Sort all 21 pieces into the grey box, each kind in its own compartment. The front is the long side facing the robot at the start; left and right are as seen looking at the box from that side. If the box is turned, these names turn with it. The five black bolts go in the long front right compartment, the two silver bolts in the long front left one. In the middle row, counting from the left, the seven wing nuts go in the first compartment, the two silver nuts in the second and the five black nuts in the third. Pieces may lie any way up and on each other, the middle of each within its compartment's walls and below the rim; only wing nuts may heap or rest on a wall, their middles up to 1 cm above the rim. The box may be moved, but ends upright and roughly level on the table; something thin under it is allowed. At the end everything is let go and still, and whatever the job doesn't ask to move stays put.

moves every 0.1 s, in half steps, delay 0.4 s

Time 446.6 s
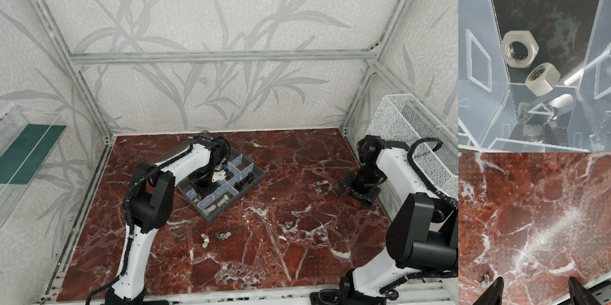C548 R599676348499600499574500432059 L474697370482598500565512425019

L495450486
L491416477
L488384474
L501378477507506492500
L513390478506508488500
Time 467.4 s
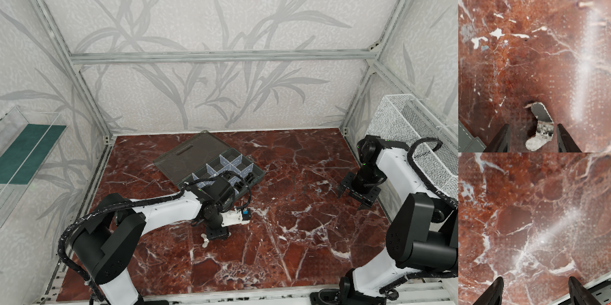C548 R599676348499600499574500432059 L497700335531595505514501401041

hold
hold
L498500501500500500460
L497498500500500500460
L497498500500500500481
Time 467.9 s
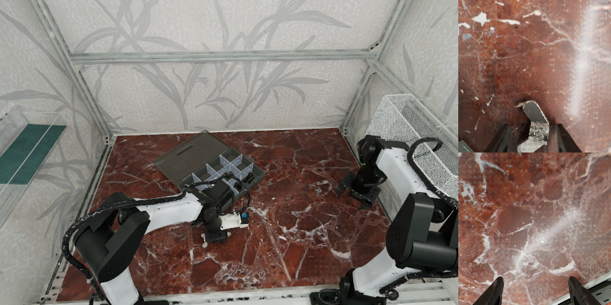C548 R599676348499600499574500432059 L495703333529596503514499401041

L496498498498500501484
L489474498500498500484
L482452499500498500484
L475426496500502503490
L477404502
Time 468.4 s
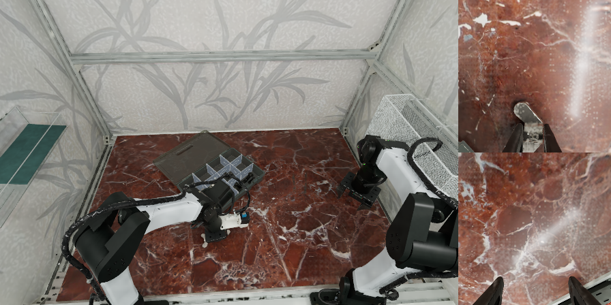C548 R599676348499600499574500432059 L495703334529596503514499401017

L476400525509514508490
L468410538510524517490
L456428552509532528490
L445446560506536535490
L452470543501528532490
L448476543498530531490
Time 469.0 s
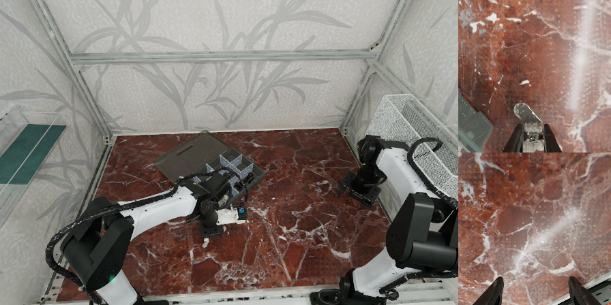C548 R599676348499600499574500432059 L492692334526597502510500401017

L448472551498534531490
L457472549499528526490
L454474556500530527490
L449474555496534532490
L456476548497530527490
